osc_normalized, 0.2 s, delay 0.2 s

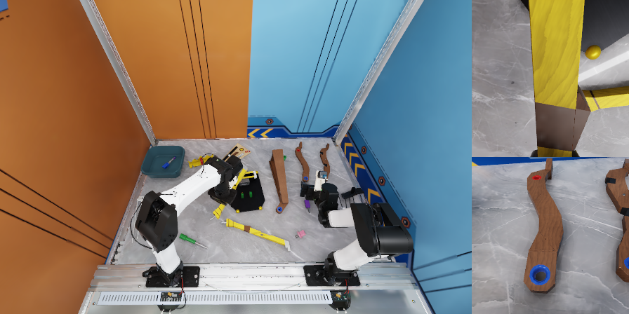R 377 -314 60, 90 -6 -43, -8 -100 -4, 94. L 253 112 123, -1 0 -100, -47 -88 1, 18. Camera -129 51 876, 64 1 -76, 0 -100 -1

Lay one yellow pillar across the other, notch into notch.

[0.000, 0.000, 0.000, 0.000, 0.000, 0.000, -1.00, -0.131, -0.127, -0.004, -0.015, -0.017, -0.214, 1.00]
